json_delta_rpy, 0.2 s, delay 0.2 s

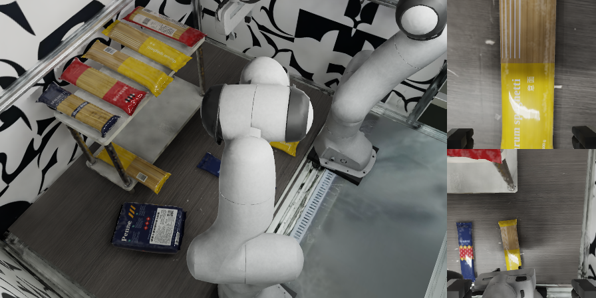R 386 -260 420, -14 0 -99, 5 -100 -1, 77. L 201 -214 91, -8 -3 -100, 17 -98 2, 77. Camera -109 516 1177, 32 -43 -84, -82 -57 -2

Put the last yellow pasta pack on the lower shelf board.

{"right": {"grip": 0.99}, "left": {"position": {"x": -2.7, "y": -4.3, "z": -0.3}, "grip": 1.00}}
